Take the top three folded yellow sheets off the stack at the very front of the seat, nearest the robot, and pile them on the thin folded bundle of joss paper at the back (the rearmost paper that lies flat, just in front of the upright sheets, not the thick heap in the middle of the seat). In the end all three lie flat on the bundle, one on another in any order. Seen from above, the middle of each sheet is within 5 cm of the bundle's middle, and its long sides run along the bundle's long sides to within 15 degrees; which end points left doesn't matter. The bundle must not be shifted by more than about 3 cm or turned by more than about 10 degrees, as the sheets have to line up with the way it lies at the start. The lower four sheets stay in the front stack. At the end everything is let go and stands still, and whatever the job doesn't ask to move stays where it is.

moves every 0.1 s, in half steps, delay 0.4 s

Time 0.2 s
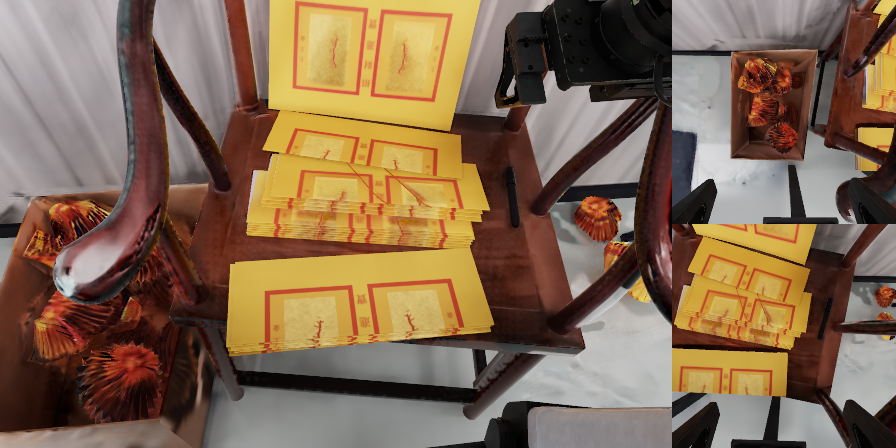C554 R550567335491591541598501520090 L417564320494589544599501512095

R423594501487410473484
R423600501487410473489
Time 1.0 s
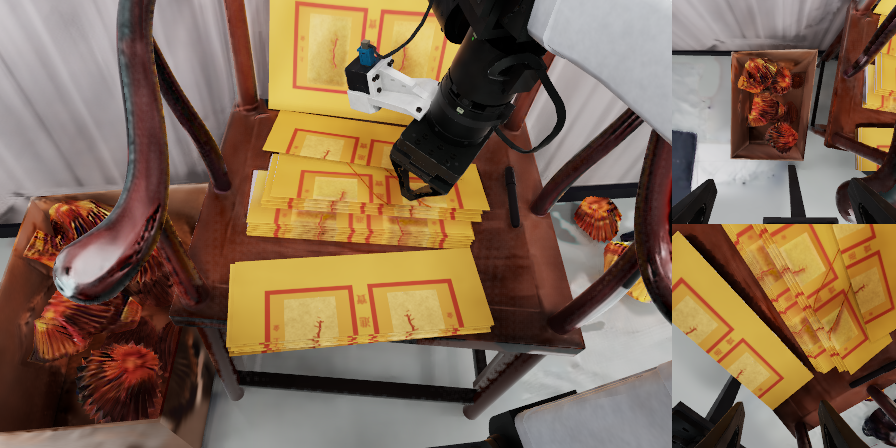C554 R525597333489599512548495588050 L417564320494589544599501512095

R470582502493450488490
R475572499493456488494
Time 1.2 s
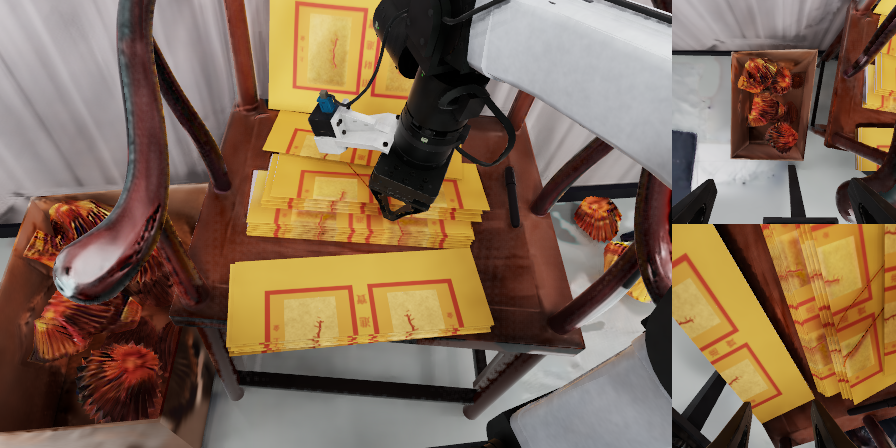C554 R520607333492600506529496596040 L417564320494589544599501512095

R480558496494464490494
R485550494494470492500
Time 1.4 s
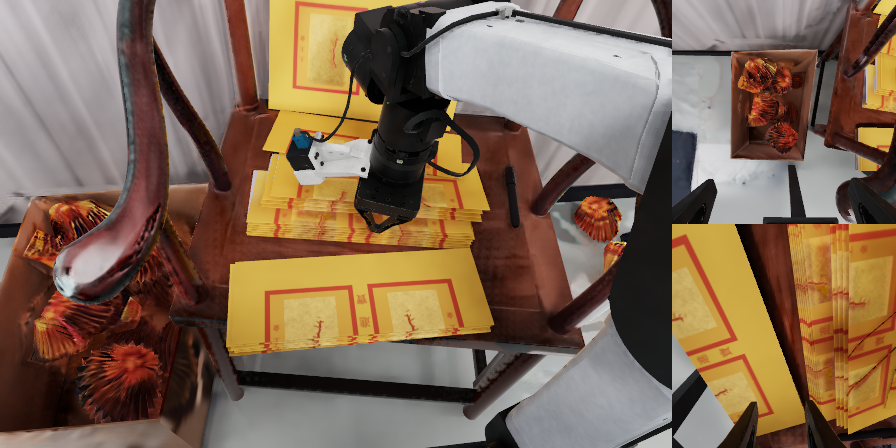C554 R516615334495600504514497599033 L417564320494589544599501512095

R493532490493480494500
R498520491495486495500
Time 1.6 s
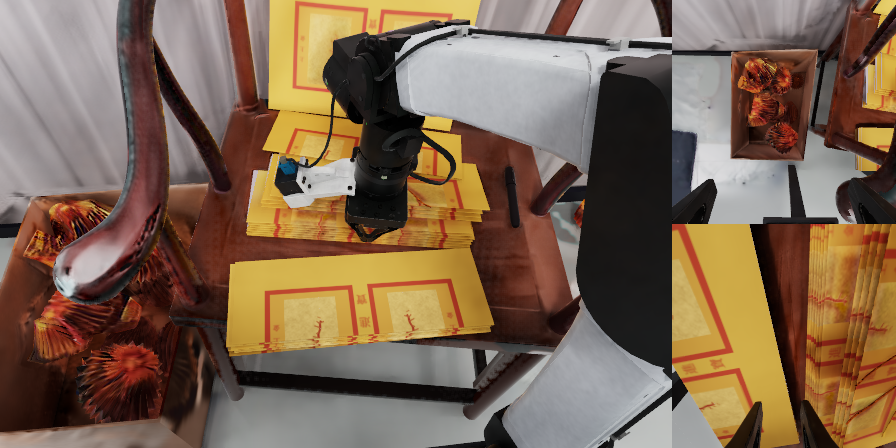C554 R514621334498600502503498600027 L417564320494589544599501512095

R503510488495492496500
R504508485493494496500
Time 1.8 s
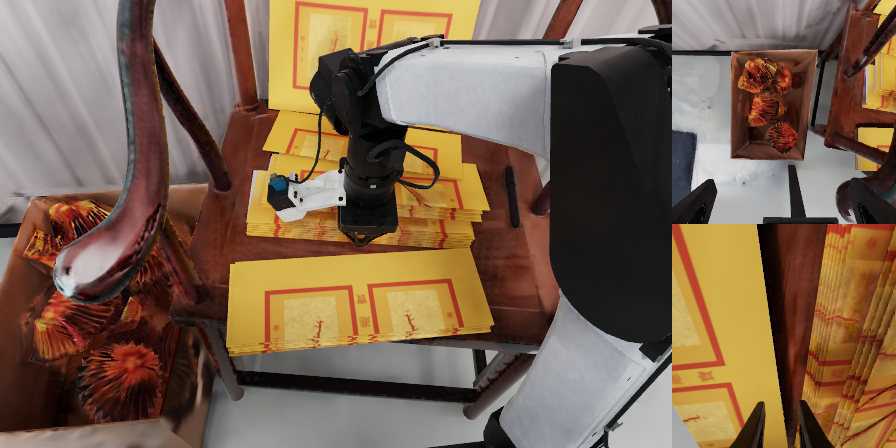C554 R512625335499600502495498600024 L417564320494589544599501512095

R505508483493494496500
R505506483491496495500
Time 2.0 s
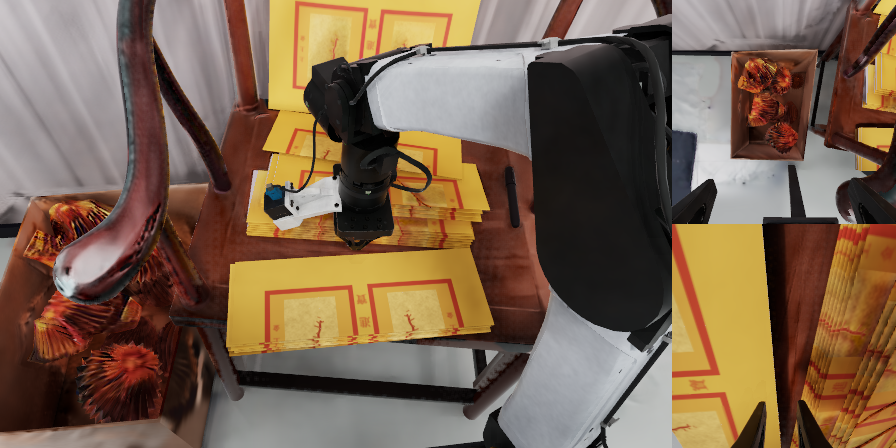C554 R512627335499600502492498600024 L417564320494589544599501512095

R505506483491496495500
R504504485493498496500
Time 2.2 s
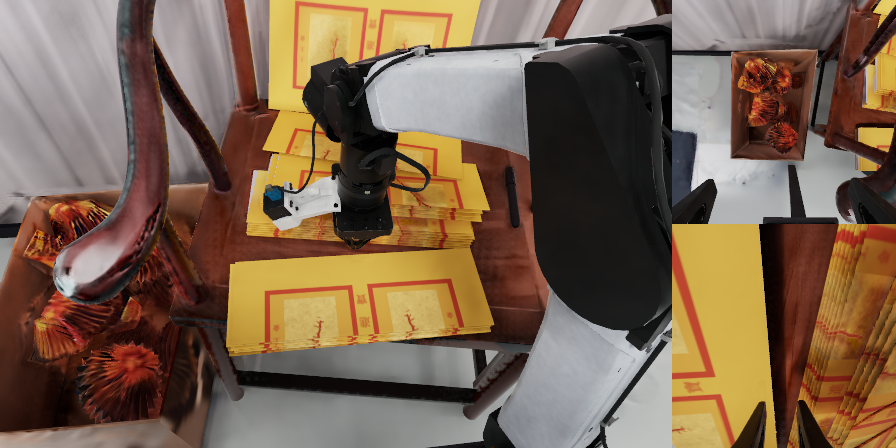C554 R512627336499600503492497600024 L417564320494589544599501512095

R503502488495498496500
R504500493
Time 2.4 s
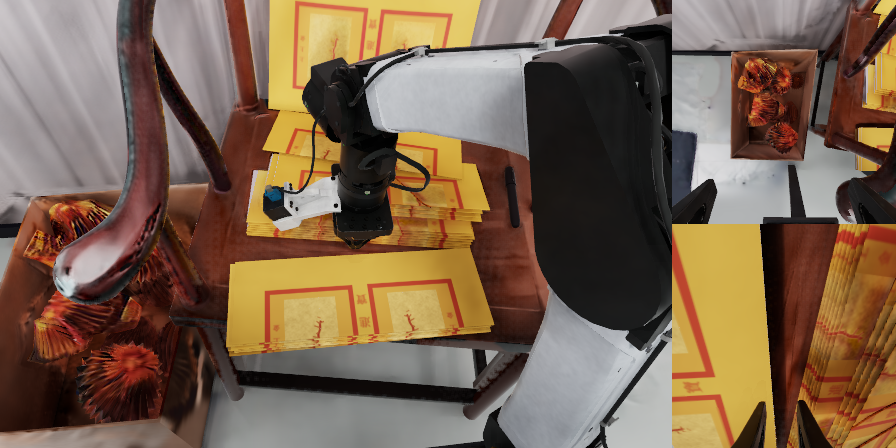C554 R512627336499600503491497600024 L417564320494589544599501512095

R503500497
hold
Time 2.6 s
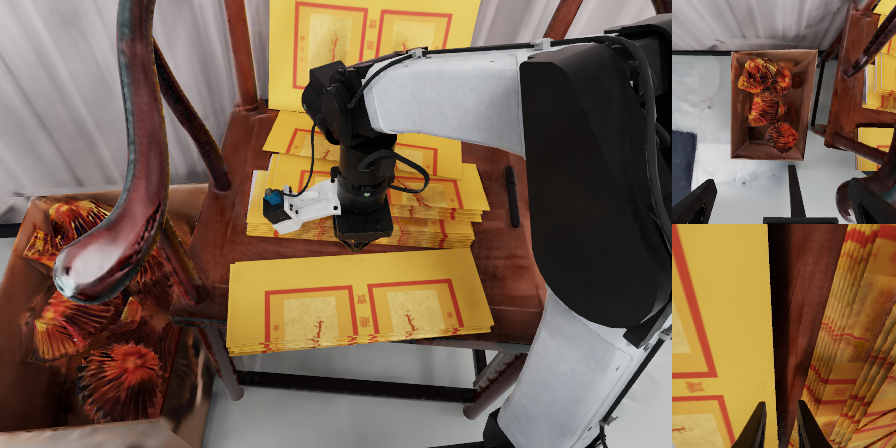C554 R512628334501600501490499599024 L417564320494589544599501512095

hold
hold
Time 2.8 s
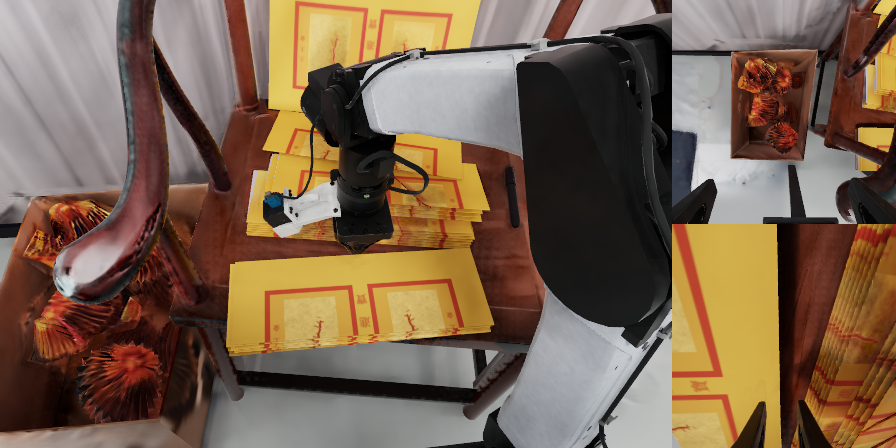C554 R512628334501600500489500599024 L417564320494589544599501512095

hold
R500506500
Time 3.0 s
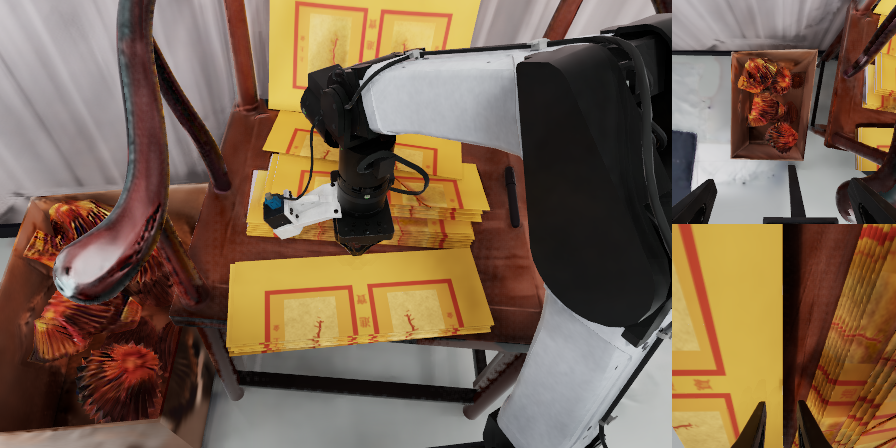C554 R512628333501600499489501599024 L417564320494589544599501512095

R502512501
R502522501
R502528501
R498528506
R498524508
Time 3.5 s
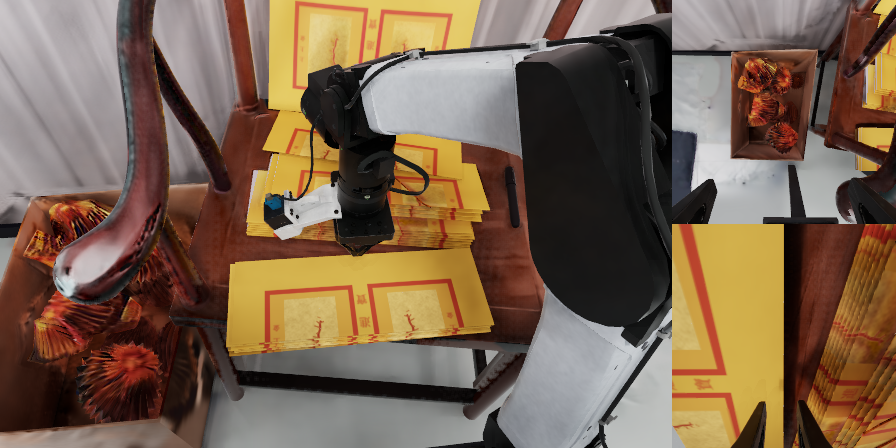C554 R512628333502600499489501599024 L417564320494589544599501512095

R495520511505502504500
R495516511505502504500
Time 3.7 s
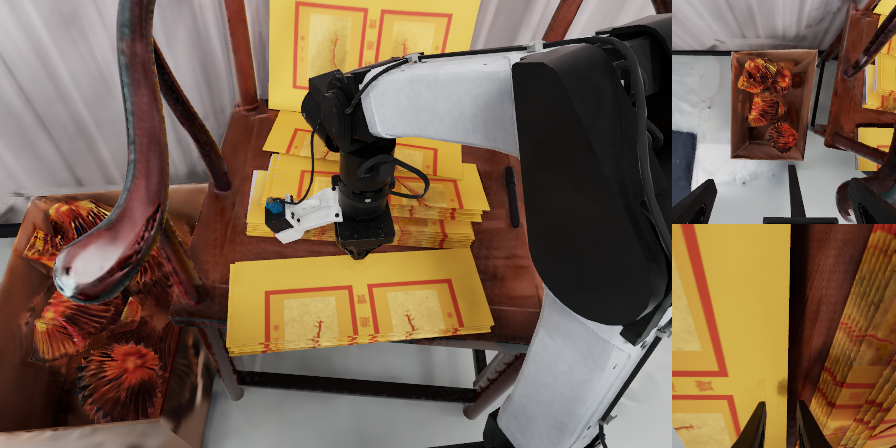C554 R513630332503600498489503599024 L417564320494589544599501512095

R495514511
R497514510
